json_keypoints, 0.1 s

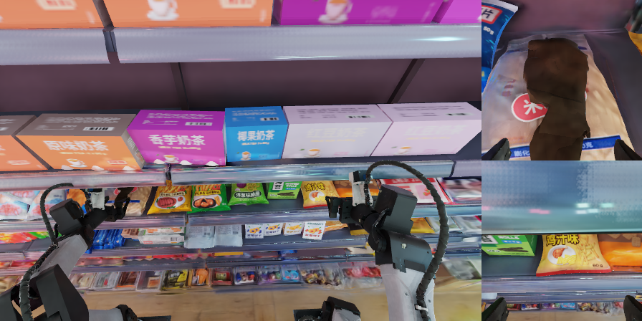R 281 -357 203, 83 0 -56, 0 -100 0, 93. L 392 440 72, 90 -14 -41, -14 -99 3, 85. Camera -42 -26 731, 69 -3 -73, -4 -100 0
{"right": {"points": [180.9, -356.6, 270.0, 280.7, -300.1, 203.3, 280.6, -413.3, 203.4]}, "left": {"points": [283.5, 457.1, 121.3, 384.2, 388.3, 73.5, 399.0, 492.2, 70.4]}}

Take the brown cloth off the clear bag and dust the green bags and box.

{"left": {"points": [305.5, 456.4, 125.0, 403.3, 385.6, 74.8, 421.4, 487.9, 73.3]}}
